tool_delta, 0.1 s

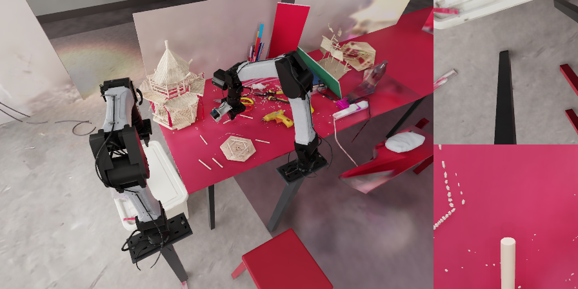R 69 782 786, -1 100 2, -56 -2 82, 4. L -269 660 527, 0 100 -1, 97 0 24, 32. Camera 836, 0 78 62, 100 0 0

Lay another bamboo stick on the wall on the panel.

R527459477498502489496 L500500500500500500501
